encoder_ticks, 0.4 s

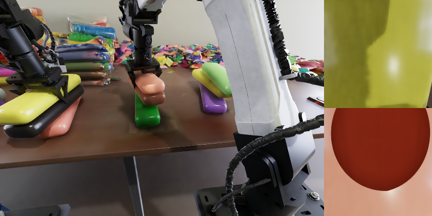R joints 26 121 101 -58 2 8, 412 -22 70, 19 6 -98, 31 -95 1, 70. L joints 7 88 59 -50 3 11, 302 245 77, 21 -2 -98, -7 -100 1, 70. Camera -103 -40 265, 86 -8 -51, -10 -99 -1
2341,3430,3192,1390,2071,2135,70,2129,3046,2723,1484,2083,2170,70

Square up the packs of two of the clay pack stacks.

2351,3401,3152,1400,2081,2185,63,2126,3066,2753,1493,2075,2130,64
